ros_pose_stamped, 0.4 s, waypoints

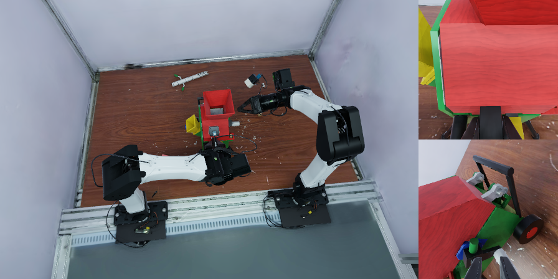R 332 -116 149, 14 87 -48, 50 -48 -72, 15. L 191 7 147, 86 -1 -51, -1 -100 0, 18. Camera -199 45 936, 46 -2 -89, -9 -100 -2
right_pose: {position: {x: 0.3319, y: -0.1156, z: 0.1487}, orientation: {x: -0.838, y: -0.190, z: -0.193, w: 0.474}}
right_gripper: {position: 0.0154}
left_pose: {position: {x: 0.1907, y: 0.0075, z: 0.1470}, orientation: {x: 0.868, y: -0.002, z: 0.496, w: 0.002}}
left_gripper: {position: 0.0184}

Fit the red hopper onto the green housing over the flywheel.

right_pose: {position: {x: 0.3318, y: -0.1156, z: 0.1489}, orientation: {x: -0.839, y: -0.189, z: -0.192, w: 0.473}}
right_gripper: {position: 0.0151}
left_pose: {position: {x: 0.1919, y: 0.0082, z: 0.1435}, orientation: {x: 0.868, y: -0.003, z: 0.496, w: -0.004}}
left_gripper: {position: 0.0172}
